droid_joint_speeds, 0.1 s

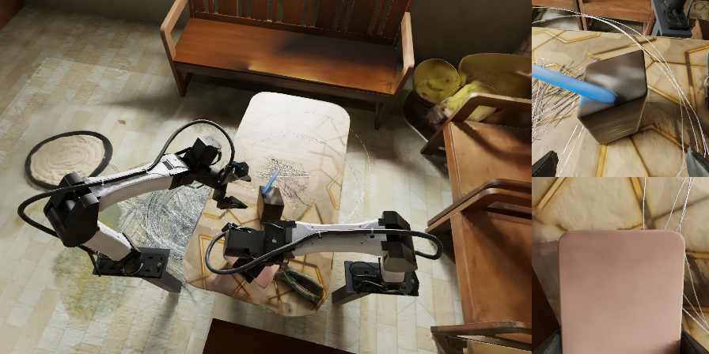R joints 90 109 94 -61 3 34, 7 19 400, 4 25 -97, 83 -54 -10, 79. L joints -44 88 58 -18 42 29, 205 53 430, -9 -82 -57, -99 4 11, 91. Camera -180 -16 1241, 48 1 -88, 6 -100 2

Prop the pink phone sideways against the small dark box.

[-0.11, -0.25, -0.25, -0.01, -0.12, -0.04, 0.58, -0.03, -0.01, 0.11, -0.09, 0.02, 0.18, 0.00]
